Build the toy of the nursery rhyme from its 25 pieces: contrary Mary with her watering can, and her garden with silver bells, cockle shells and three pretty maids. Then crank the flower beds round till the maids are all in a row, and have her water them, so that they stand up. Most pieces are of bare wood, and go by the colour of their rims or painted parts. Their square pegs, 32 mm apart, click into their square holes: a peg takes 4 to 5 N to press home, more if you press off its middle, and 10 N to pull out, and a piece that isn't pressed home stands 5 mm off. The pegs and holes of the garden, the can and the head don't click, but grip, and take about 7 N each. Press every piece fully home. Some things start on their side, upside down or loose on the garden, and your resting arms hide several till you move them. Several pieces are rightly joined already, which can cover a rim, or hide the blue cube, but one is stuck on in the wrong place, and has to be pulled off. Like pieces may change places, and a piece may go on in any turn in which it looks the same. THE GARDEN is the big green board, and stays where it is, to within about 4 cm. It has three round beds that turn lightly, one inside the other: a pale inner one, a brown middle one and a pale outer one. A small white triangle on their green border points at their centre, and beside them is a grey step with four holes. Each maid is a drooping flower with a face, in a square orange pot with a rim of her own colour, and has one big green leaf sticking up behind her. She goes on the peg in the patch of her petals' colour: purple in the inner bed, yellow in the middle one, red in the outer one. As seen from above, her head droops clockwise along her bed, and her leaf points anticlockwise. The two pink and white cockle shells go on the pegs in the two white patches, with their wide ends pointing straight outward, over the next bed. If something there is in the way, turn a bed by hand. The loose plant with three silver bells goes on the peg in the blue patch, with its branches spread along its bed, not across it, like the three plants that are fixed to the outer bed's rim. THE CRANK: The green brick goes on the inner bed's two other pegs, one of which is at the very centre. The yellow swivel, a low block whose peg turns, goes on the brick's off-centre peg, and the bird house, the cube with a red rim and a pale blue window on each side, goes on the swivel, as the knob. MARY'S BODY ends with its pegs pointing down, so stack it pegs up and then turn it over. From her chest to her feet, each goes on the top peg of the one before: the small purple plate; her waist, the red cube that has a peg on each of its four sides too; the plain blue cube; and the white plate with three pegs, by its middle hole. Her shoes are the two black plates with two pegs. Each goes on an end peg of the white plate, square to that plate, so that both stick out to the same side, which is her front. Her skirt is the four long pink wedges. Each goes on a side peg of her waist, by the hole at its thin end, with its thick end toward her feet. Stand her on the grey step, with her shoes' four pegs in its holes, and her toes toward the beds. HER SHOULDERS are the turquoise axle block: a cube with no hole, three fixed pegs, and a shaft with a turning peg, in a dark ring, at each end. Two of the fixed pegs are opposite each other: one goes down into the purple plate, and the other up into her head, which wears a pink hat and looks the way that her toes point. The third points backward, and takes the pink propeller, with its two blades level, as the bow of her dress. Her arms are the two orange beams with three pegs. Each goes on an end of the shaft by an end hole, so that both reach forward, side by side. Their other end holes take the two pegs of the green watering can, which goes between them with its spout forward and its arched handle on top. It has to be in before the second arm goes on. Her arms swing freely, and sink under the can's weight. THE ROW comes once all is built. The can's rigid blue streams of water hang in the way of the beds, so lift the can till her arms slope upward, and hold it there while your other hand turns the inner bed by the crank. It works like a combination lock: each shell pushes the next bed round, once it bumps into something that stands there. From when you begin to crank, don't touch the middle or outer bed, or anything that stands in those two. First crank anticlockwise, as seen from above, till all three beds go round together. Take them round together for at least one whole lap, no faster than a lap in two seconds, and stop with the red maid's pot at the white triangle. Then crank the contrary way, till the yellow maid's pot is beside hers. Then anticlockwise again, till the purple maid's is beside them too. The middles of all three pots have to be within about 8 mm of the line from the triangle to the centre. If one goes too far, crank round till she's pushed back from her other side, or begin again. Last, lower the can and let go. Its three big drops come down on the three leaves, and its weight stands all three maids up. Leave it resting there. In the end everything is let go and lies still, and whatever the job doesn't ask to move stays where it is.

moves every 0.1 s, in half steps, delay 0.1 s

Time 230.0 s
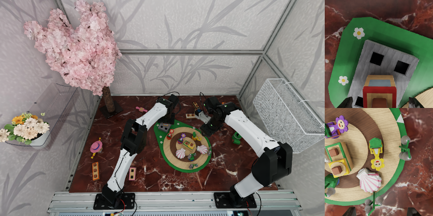C550 R563683360492598517579496561054 L508709393502597526599502488056

L497524510
L496526508
L495516507
L495506507
L496500508
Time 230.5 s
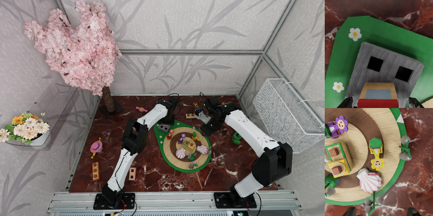C550 R563683360492598517579496561054 L508713394501597525599502487056

L495500507
L497500505
L495500504
L495500504
L495500504
L495500504
L495500504
L495500504
L495500504
L495500504
L497500502
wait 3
L498500501499500498460
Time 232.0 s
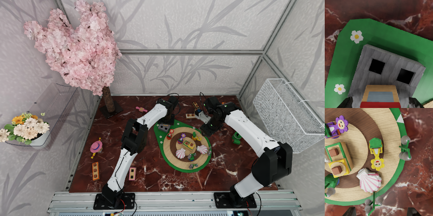C550 R563683360492598517579496561054 L508713394501597525599502487048

L498500501499500498460
L498500501499500498461
L503500500499500498469
L503500500499500498469
L503500500499500498469
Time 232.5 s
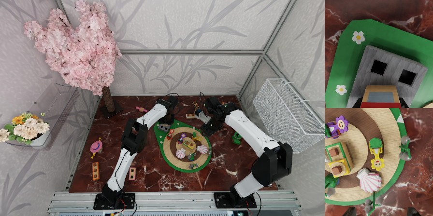C550 R563683360492598517579496561054 L508713395501597525599502488031

hold
hold
hold
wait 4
R518488504504508502500 L500478500
R537474509508516504500 L498456501502502499490
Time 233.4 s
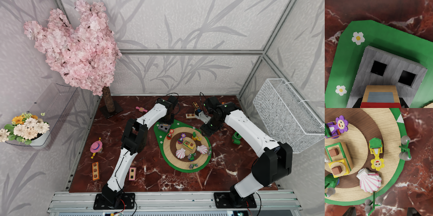C550 R563683360492598517580496560054 L508713395502597525599501488031

R568454513516528508500 L511420489504506499490
R588438512522536508500 L522390473506510498490
R598430505525542509500 L545380447506520498490
R598430499523542507500 L564376422506528498490
R585440492521538507500 L582384397506538498490
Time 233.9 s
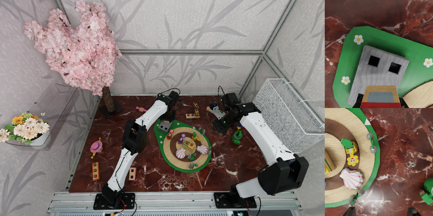C550 R581671362494594534592492539054 L512701392504597526598501482031

R573450489517534505500 L590384388506540495490
R550468489511524504500 L588392385508542494490
R535480493507518502500 L583404389508542494490
R517496499501510502500 L579424384506542495490
R505508503498504501500 L580440381505544496490
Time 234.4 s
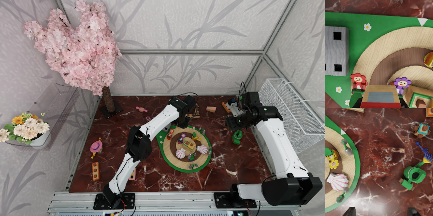C550 R592663360498590543597491524054 L533690369512597523589500454031

R501508504 L575464385505542496490
R501508504 L569486390502540496490
R501508504 L550508418502530496490
R501508504 L540518448505522493490
R501508504 L526510475505512491490
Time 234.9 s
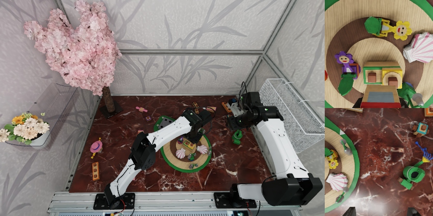C550 R592663360498590543597491523054 L544699351511598516577501436031

R501508504 L520496490509508488490
R501508504 L515474503510502487490
R501508504 L509468505510500490490
R501508504 L505468503508500491490
R500506503 L504468499508500494490
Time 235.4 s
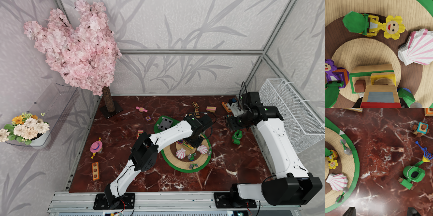C550 R592663360498590543597491523054 L545701351513598517576501435031

R500504503 L504468499508500494490
L503470498506500495490
L502470499506500495490
L502470499506500495490
L503470498506500495490
L503470498506500495490
L503470498506500495490
L502470499506500495490
R500504497 L502470499506500495490
L502470499506500495490
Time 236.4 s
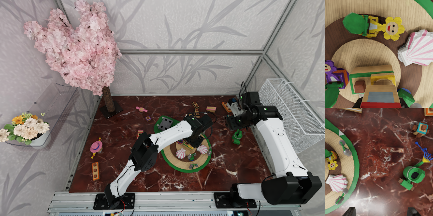C550 R592664361498590543597491523054 L545701352514598517576501435031

L502470499506500495490
L500470500506500495490
L500470500506500495490
L502474499506500495490
L500482500
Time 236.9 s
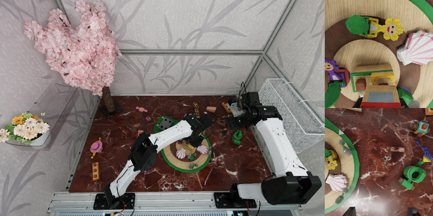C550 R592664361498591542597491523054 L545698352515597518576500435031

L500488500
L500492500
L500492497
L500492497
L499490498
L502490499
L500490500
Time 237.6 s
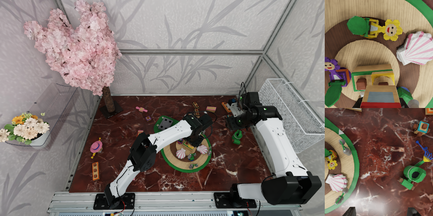C550 R592664361498591542597491523054 L545698352515597518576500435031

L502490499
L502494499
L502500499
L502504496
L502504496
L503496498
L504490499
L504488499
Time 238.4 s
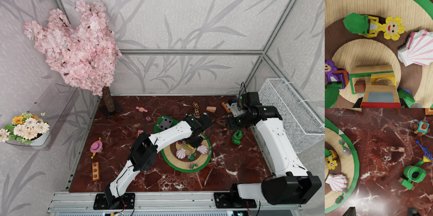C550 R592664361498591542597491523054 L545701352515597518576500435031

L503488498
L503488498
L502488496
L502488496
L502488496
L500488497
L500488497
L502490499
L502492499
